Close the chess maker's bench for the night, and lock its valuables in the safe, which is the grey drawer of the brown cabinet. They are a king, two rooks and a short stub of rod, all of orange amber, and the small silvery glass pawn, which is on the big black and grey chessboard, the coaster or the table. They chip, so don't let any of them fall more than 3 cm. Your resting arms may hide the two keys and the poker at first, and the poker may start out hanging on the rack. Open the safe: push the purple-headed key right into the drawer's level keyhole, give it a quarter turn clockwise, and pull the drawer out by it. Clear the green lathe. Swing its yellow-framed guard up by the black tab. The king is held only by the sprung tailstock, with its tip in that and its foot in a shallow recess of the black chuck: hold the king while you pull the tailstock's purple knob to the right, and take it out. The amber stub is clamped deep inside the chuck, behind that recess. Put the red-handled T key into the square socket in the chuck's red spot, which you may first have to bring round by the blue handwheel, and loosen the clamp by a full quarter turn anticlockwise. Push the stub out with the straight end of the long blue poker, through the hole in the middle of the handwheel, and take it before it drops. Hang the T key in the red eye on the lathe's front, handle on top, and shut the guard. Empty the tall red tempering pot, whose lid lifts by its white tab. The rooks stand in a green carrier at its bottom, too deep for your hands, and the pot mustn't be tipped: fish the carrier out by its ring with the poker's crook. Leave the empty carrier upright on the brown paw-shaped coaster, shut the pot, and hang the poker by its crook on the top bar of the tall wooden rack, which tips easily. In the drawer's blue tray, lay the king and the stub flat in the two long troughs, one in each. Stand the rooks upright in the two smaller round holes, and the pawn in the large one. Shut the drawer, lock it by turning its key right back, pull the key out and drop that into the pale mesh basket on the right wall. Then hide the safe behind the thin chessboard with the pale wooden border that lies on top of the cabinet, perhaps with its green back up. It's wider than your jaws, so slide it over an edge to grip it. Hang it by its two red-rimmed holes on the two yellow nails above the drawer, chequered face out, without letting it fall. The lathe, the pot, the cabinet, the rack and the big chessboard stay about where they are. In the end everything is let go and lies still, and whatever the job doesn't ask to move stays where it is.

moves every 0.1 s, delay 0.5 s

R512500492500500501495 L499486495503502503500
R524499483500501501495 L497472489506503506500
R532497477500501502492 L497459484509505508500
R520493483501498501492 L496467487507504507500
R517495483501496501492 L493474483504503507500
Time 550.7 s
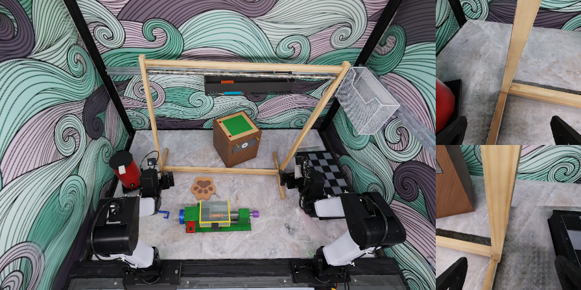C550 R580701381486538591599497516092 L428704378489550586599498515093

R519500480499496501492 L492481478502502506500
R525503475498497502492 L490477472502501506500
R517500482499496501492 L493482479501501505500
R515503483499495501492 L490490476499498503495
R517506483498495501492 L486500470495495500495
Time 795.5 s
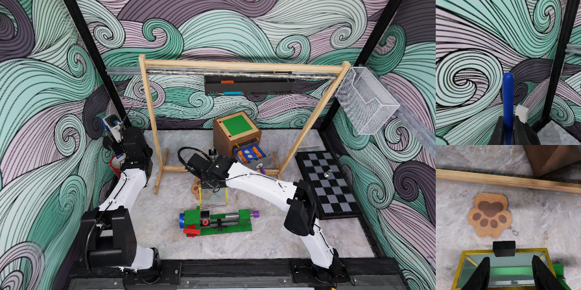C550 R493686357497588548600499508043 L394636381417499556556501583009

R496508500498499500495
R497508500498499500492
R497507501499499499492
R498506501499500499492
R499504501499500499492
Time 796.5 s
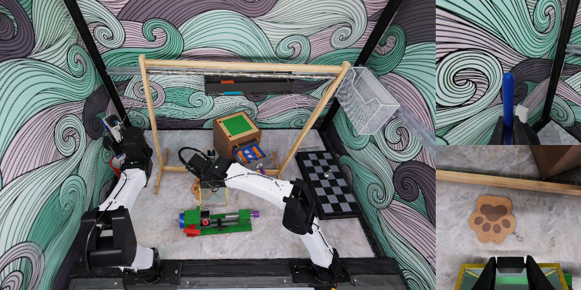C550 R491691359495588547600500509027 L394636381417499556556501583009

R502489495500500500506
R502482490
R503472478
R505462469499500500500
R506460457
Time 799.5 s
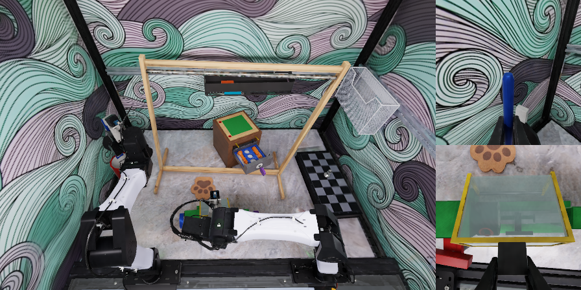C550 R495688313495589546600501509026 L394636381417499556556501583009

R502520494496500498500
R502519495496500498500
R501518495496500498500
R501517496497500498500
R501516496497501498500
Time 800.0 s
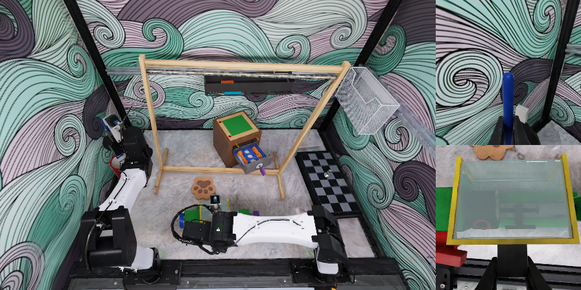C550 R495692310495590543600502509026 L394636381417499556556501583009

R501514497497501498500
R501511498
R501508500
R501504501
R501501502
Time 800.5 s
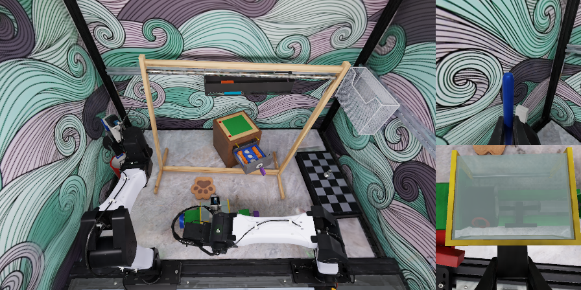C550 R495694309494591541600502509026 L394636381417499556556501583009

R501499503
R501499503
R501498503
R501498503
R501498503
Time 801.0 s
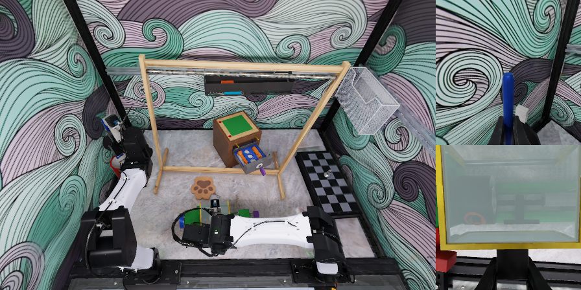C550 R495697308496592538600501509026 L394636381417499556556501583009

R501498503
R501498503
R501498503
R501498503502500500516
R501498503502500500516
R501498501501500500510
R501496497
R501496496
R501496496
R503481490
R505466483
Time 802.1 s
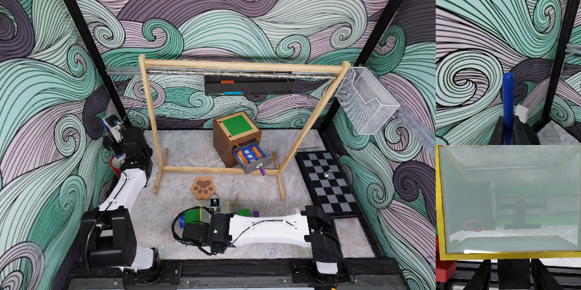C550 R495698310496592540600501508041 L394636381417499556556501583009

R517461482497503502500
R530463484496507504500
R540470489494509503500
R546480492493510503500
R547490494491511502500
R550495496490511502500
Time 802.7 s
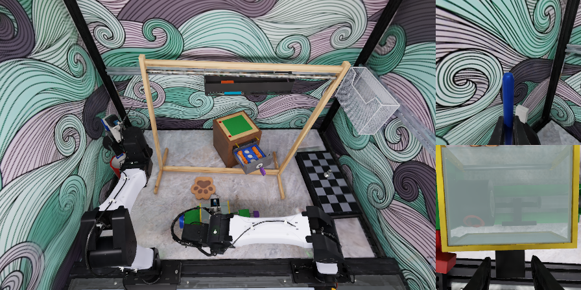C550 R496695308497592540600499509041 L394636381417499556556501583009

R534496496492509502500
R532497499493506502500
R533499502494504502500
R542501505494504501500
R528497503496502503500
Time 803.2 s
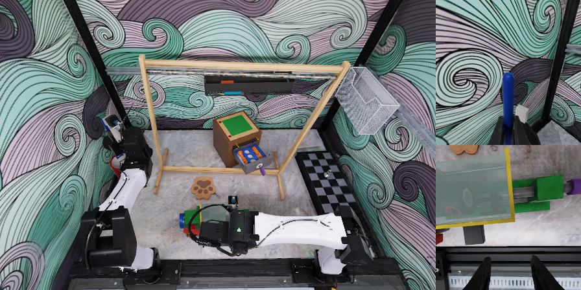C550 R510686306498593537600503499041 L394636381417499556556501583009

R524498505497499503495
R527503508497497501495
R535506513498497500500
R523501510498497501500
R520501510499495502500
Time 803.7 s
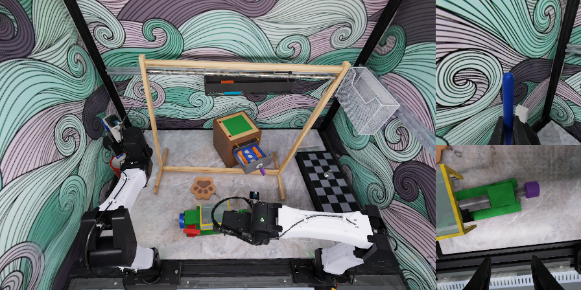C550 R526686309502594533599502489041 L394636381417499556556501583009

R522503512500494501500
R532505516500495500500
R521501511500495501500
R519501512500494502500
R521503514500493501500
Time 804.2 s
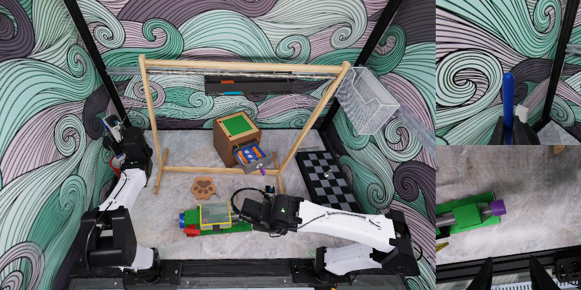C550 R539687315503594533599501489037 L394636381417499556556501583009

R530505519501494500500
R518502513501494502500
R516502512501492502500
R519503515501492502500
R527504520501493502500
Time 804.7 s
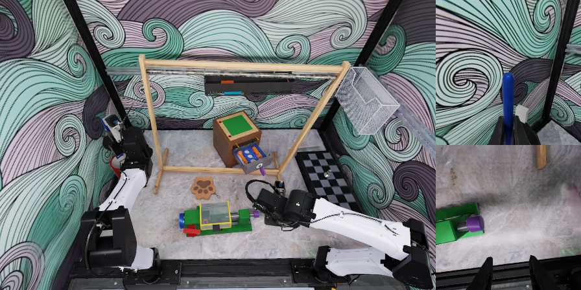C550 R550689320506594534599498490037 L394636381417499556556501583009

R516502514501493502500
R513502515502490503500
R515503517502489503500
R526504522503492503500
R513500517503491503500
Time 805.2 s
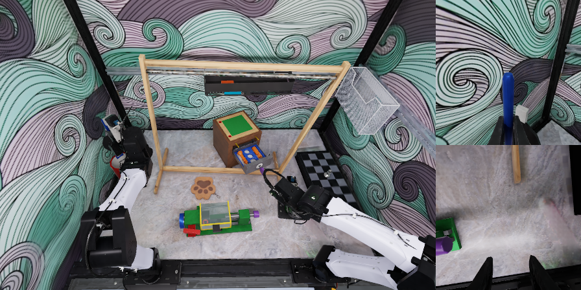C550 R565691327509593535599494490037 L394636381417499556556501583009

R511500519504489503500
R513500522504489503500
R524502526505492503500
R513500521505491503500
R512501523505489502500
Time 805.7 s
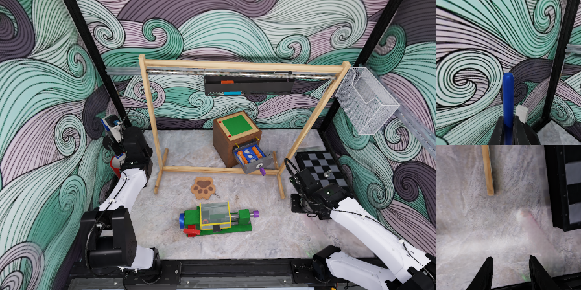C550 R578693333512593535599491490037 L394636381417499556556501583009

R515502526505489502500
R525503530506491502500
R515501524506491502500
R513499527506490503500
R515498530506491503500
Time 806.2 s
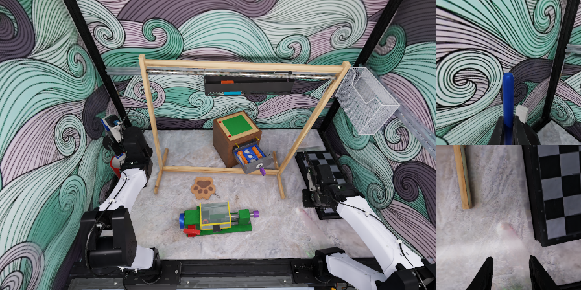C550 R590694339512592536599489495037 L394636381417499556556501583009

R525499535506493503500
R516492532508494503500
R514487538509494503500
R516486541508496504500
R524489546506498505500
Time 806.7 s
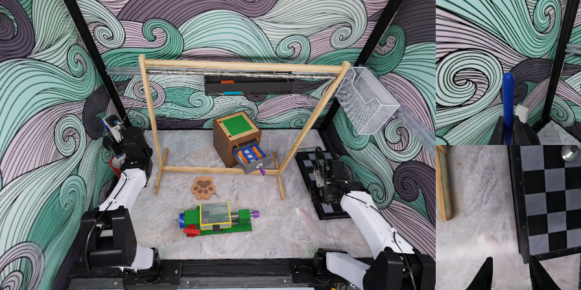C550 R601698344512593534599488497037 L394636381417499556556501583009

R517490536506499504500
R515490536504500505500
R515489538502501507500
R519490542501503508500
R514493531501503508500
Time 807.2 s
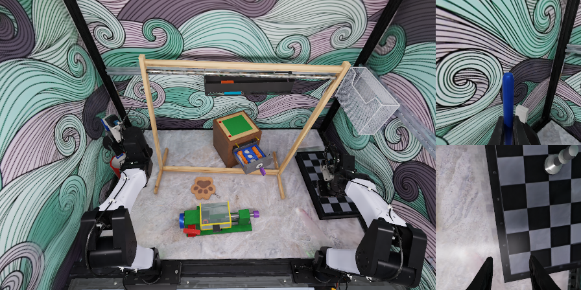C550 R611700352512594533599489497037 L394636381417499556556501583009

R508494523500503508500
R505494520499502508500
R505494522500503508500
R504496518500503508500
R502496515500503508500
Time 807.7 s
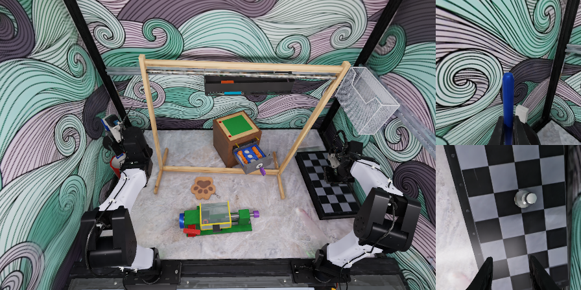C550 R623699366511595529599491491037 L394636381417499556556501583009

R500496514501503507500
R499496513501502507500
R499496512502502507500
R500496513502502506500
R500496514502502506500
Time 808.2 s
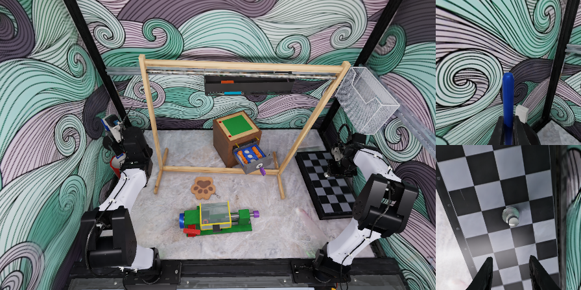C550 R627699371509596525599494488037 L394636381417499556556501583009

R498495512502502506500
R496496509503501506500
R495496507503501505500
R495496507504500505500
R495496508504500505500
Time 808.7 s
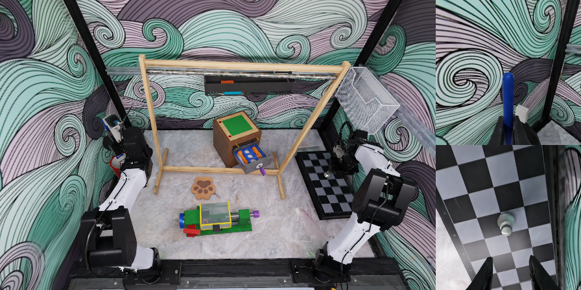C550 R629699374508597522599495485037 L394636381417499556556501583009

R495496508504500505500
R496496507503500504500
R497497505502500503500
R498499503
hold
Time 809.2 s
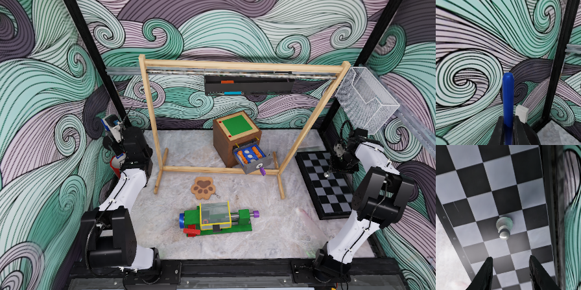C550 R630699375507597521599496484037 L394636381417499556556501583009

hold
hold
hold
hold
R501507503
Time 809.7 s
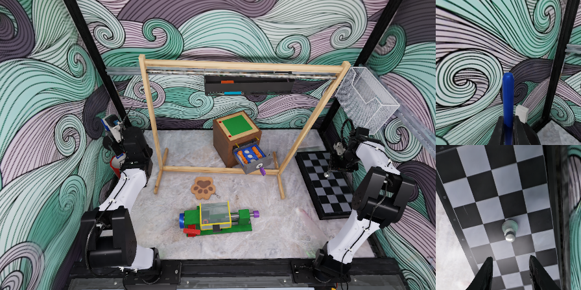C550 R628697377503597524599501484037 L394636381417499556556501583009

R502514505
R502519507
R502519507
R501517506
R500514503
R500513502
R500513501
R500515501
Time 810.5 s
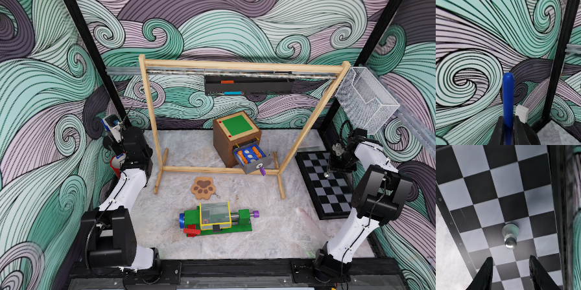C550 R629701378503597523599501484037 L394636381417499556556501583009

R500516501
R500516501
R499513500
R499509499
R499507499
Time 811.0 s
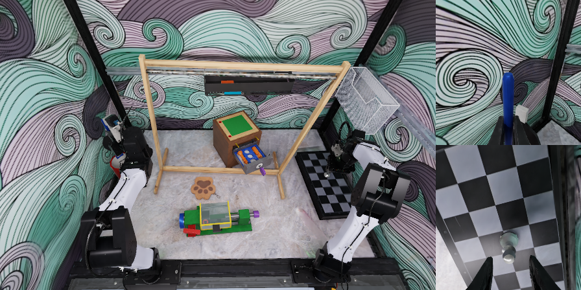C550 R629704379503597524599501483037 L394636381417499556556501583009

R499507498
R499507498
R499507498
R499505498
R499503499500500499495
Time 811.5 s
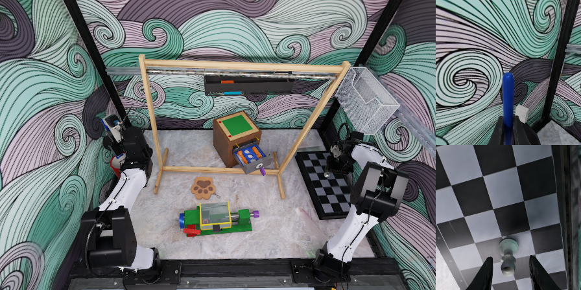C550 R630707380503597524599501483037 L394636381417499556556501583009

R500502500500500499495
R500501500500500499492
R500499501501500499492
R500499500500500499492
R499499500500500500492
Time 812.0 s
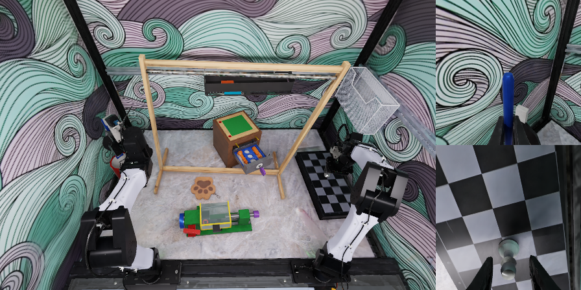C550 R629708380503597524599501483036 L394636381417499556556501583009

R499498500500500500492
R499498500500500500492
R499498500500500500492
R499498500500499500493
R499498500500499500495
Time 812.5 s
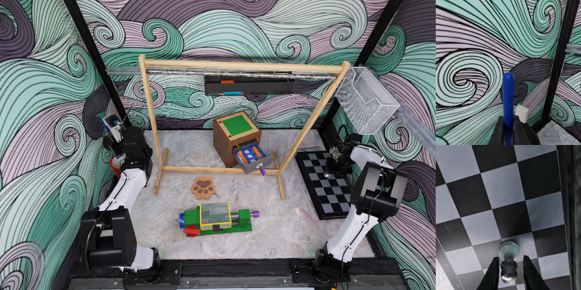C550 R629709380503597524599501483020 L394636381417499556556501583009

R499498500500500500506
R499498500
hold
R500498500
hold
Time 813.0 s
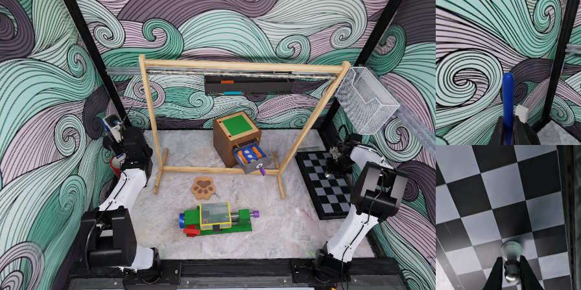C550 R629709380503597524599501483016 L394636381417499556556501583009

R500498500
R500498501
R501498501
R501498501
R501498501
R501498501
R501498501
R501498501
R501498501
R501490501
R501483501
R500484500
R500489499
R498479493
R497464491
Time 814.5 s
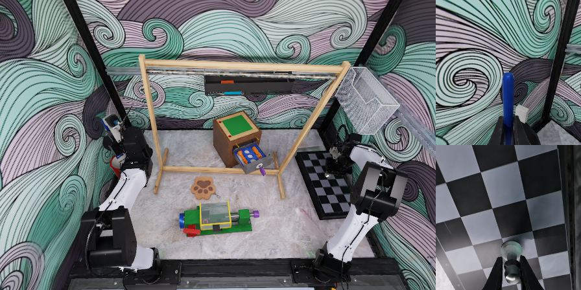C550 R629709380503597523599501483016 L394636381417499556556501583009

R486461484499496503500
R475466478497493506500
R468480473494491509500
R461491469492488512500
R459495468492487513500
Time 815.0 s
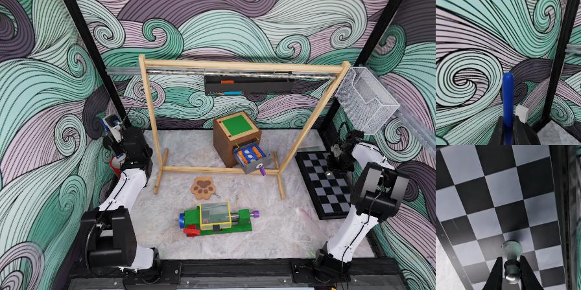C550 R629703379503597522598501483016 L394636381417499556556501583009

R457494466493487513500
R466498472494490511500
R466499471495490511500
R466499469495490510500
R461497463495488511500
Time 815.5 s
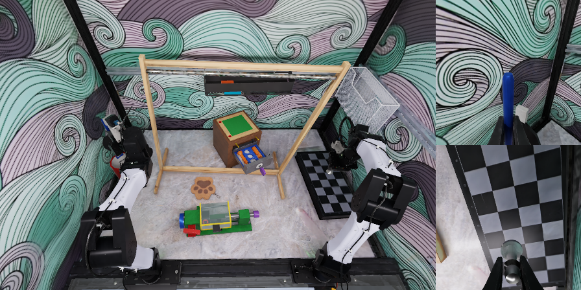C550 R621692372495598520599507490016 L394636381417499556556501583009

R469496472496491509500
R469495471497491508500
R468496469497491507500
R463495462497490506500
R471496471498492505500
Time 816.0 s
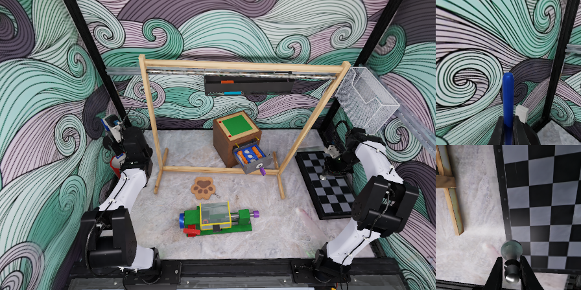C550 R609689362484598514599516501016 L394636381417499556556501583009

R471496472498491504500
R469497472498489503500
R464497467498487502500
R461491476497484501500
R460487487496482500500
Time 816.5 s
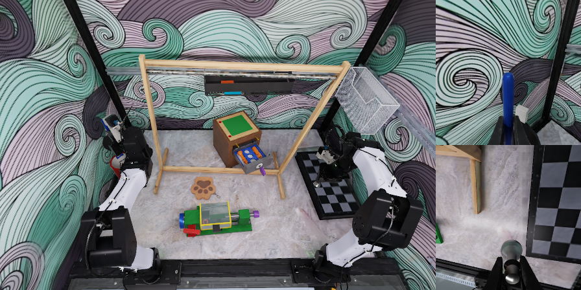C550 R599685354479597512598520509016 L394636381417499556556501583009

R467489495495484499500
R470489503496485497500
R471491506495486495500
R470492508494486494500
R470491511496489493500
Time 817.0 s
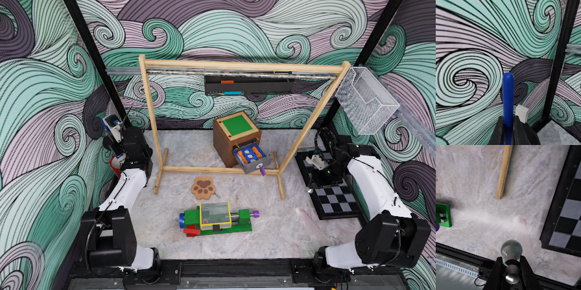C550 R586680345478597510595519525016 L394636381417499556556501583009

R471490511499493491500
R473490512501496490500
R477492519504504491500
R482495527507511492500
R491500523505512493500
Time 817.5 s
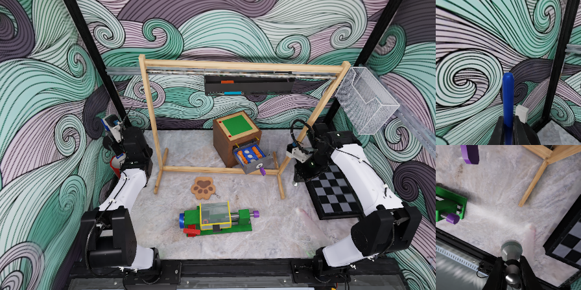C550 R572673350480598506587515547016 L394636381417499556556501583009

R489503529505511496500
R485504535504510498500
R479505543504509499500
R483507532502506499500
R482510530501506499500
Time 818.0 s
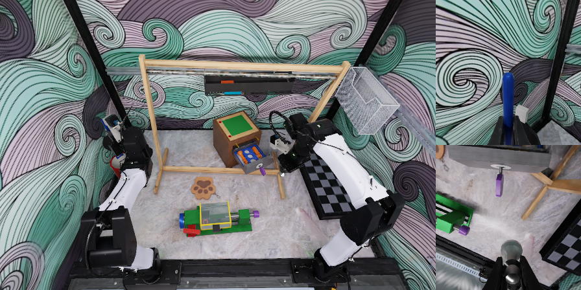C550 R559666356488598512586504551016 L394636381417499556556501583009

R481512530501505500500
R475514536501505500500
R483515525500504500500
R482520523499504500500
R482522523499505500500
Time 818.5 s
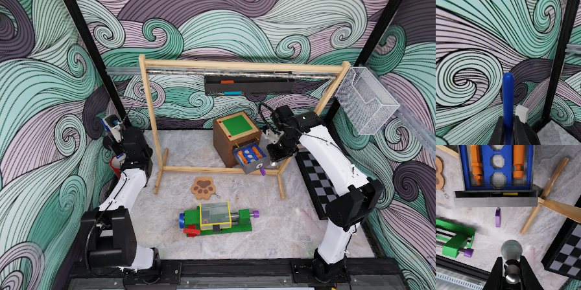C550 R552665368491598519591500543016 L394636381417499556556501583009

R477523528501505500500
R482523522500504499500
R490526515
R496524512
R498526510
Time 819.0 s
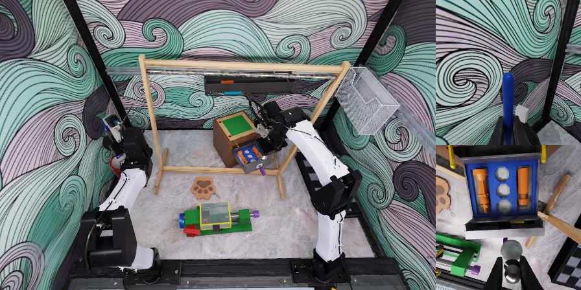C550 R544668378490597522592501538016 L394636381417499556556501583009

R499521508
R499516508
R499511507
R500512506
R501511504
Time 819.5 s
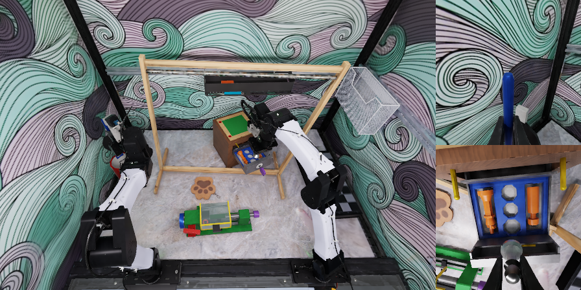C550 R538675383490597521593501536016 L394636381417499556556501583009

R501514504
R501517504
R501518504
R501518504
R501518504
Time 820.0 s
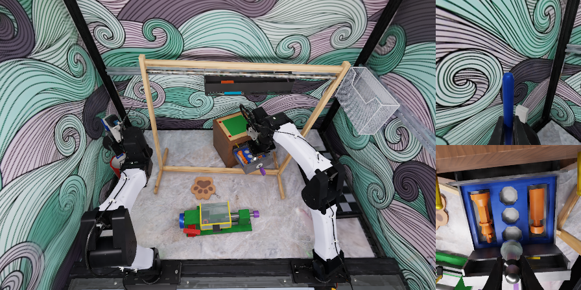C550 R538679384490597521594501535016 L394636381417499556556501583009

R501518504
R501518503
R501518502497500498500
R502518500497500498500
R503518499496500497500
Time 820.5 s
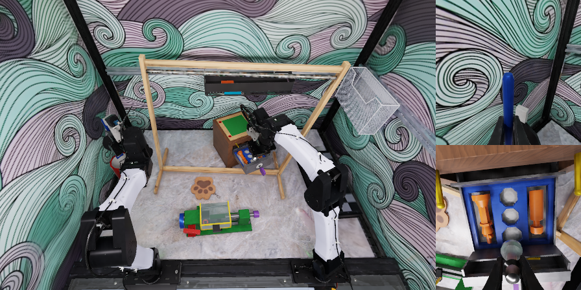C550 R538679384489597524594502535016 L394636381417499556556501583009

R503518498495500497500
R503518497495500497500
R503518498495500497500
R503518497495500497500
R503518497495500497500
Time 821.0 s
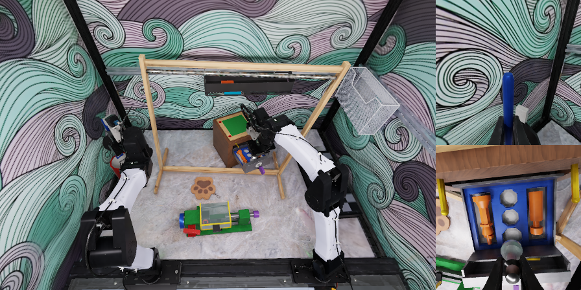C550 R537679385488596527594502535016 L394636381417499556556501583009

R504518497495500497500
R504518496494500497500
R504518495494500497500
R505518495494500497500
R505518495494500496500
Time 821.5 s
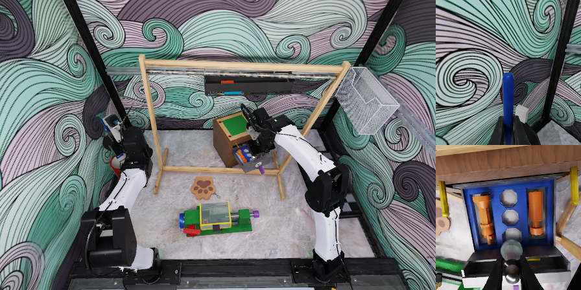C550 R537679386488595527594502535016 L394636381417499556556501583009

R504511497493500496500
R503504499493500496500
R501500503494500497500
R501498503495500497500
R502489501
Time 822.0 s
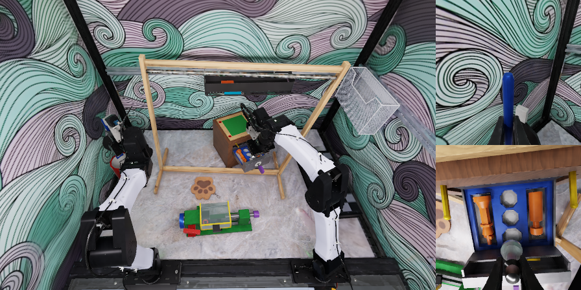C550 R537679386487595528594502535016 L394636381417499556556501583009

R502480500
R503484499503500501500
R503490499503500502500
R502493500503500502500
R502491501504500502500
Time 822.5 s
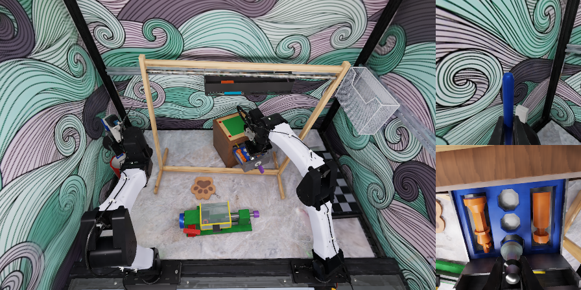C550 R536684388492598520594501535016 L394636381417499556556501583009

R501488501505500503500
R501491500504500502500
R501494500503500502500
R501489500504500503500
R501489499503500502500
